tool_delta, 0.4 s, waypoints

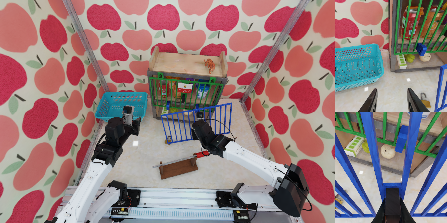R 176 674 421, -1 57 82, 98 -14 11, 17. L -165 582 416, 25 34 91, 97 0 -26, 41. Camera 867, 0 78 62, 100 0 0

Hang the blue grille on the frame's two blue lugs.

R514408580484537528483 L500500500500500500501
